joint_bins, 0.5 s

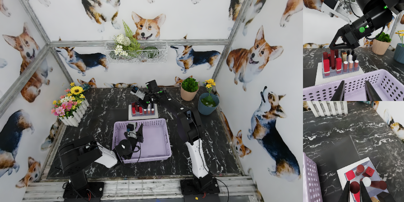R joints 25 127 108 -29 -33 -31, 475 37 147, 25 74 -63, 95 -33 0, 15. L joints -59 104 27 77 -39 -9, 300 18 153, 94 -33 1, -33 -93 14, 31. Camera -129 -44 889, 64 -2 -77, -3 -100 0

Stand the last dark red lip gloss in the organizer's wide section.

128 129 120 137 128 128 0 128 128 128 128 128 128 87
